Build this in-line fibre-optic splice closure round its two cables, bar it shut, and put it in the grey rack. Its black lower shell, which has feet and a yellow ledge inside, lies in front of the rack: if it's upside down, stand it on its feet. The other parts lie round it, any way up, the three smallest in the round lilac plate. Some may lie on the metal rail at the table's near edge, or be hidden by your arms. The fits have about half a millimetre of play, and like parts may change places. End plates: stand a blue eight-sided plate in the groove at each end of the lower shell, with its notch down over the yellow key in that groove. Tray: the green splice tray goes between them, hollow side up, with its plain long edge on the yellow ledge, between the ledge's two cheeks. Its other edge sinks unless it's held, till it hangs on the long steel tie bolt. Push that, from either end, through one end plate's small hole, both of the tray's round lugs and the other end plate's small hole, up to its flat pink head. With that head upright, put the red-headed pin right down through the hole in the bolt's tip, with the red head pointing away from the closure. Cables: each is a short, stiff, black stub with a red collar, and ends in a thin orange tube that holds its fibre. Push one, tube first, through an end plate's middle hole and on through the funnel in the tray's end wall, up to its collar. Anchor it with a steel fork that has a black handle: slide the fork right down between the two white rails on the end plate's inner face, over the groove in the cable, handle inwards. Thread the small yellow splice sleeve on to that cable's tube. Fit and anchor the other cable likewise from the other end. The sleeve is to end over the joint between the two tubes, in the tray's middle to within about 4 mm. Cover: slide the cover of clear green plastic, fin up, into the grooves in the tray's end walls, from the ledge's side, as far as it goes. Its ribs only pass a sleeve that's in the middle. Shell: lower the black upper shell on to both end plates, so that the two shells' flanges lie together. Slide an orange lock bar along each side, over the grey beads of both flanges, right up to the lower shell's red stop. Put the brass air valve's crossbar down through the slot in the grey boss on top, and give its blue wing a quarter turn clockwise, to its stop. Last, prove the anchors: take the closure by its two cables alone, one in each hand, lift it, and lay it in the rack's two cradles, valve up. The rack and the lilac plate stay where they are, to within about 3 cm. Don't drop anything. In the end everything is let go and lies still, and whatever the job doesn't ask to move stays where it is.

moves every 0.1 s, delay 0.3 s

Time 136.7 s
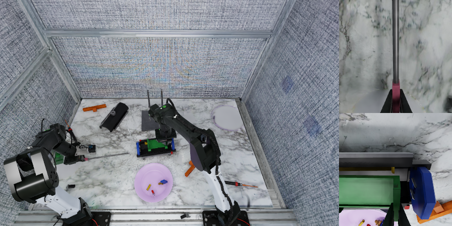C550 R496707367503600497599498517007 L389714347521597508519504402009

R491492500503498503495 L511507492495500495492
R491492500503498503495 L511507492495500495492
R491492500503498503495 L511507492495500495492
R492492500503499503495 L511507492495500495492
R495492500502499503495 L511507492495500495492
R497492501 L511507492496500495492
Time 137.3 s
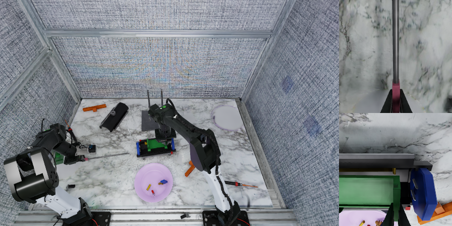C550 R495707367502600498598498517007 L389714347521597508519504402009

R499492501 L509506492496500495492
R500492501 L506503494497500497492
R500492501 L504501496498500498492
R500492501 L503501496
